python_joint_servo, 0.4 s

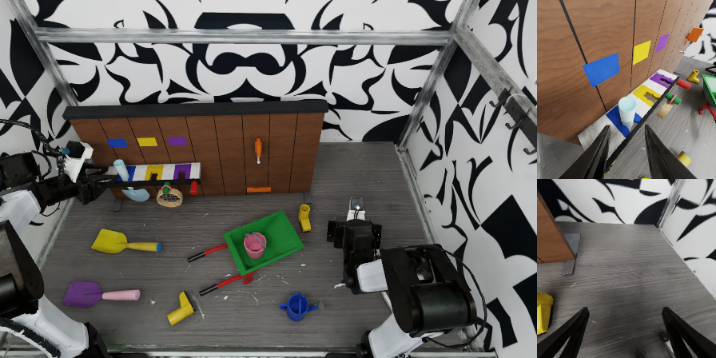R joints 6 91 18 44 17 1, 365 -317 66, 87 -21 -46, -17 -98 12, 95. L joints 26 95 66 -15 62 41, 422 351 206, 69 -63 -35, -67 -74 2, 47. Camera -127 -58 870, 63 -2 -78, 0 -100 2
right.servo_j([0.110, 1.582, 0.321, 0.769, 0.302, 0.023])
right.gripper.move(0.095)
left.servo_j([0.459, 1.663, 1.147, -0.262, 1.080, 0.712])
left.gripper.move(0.047)

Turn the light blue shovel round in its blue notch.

left.servo_j([0.442, 1.668, 1.137, -0.222, 1.061, 0.682])
left.gripper.move(0.046)
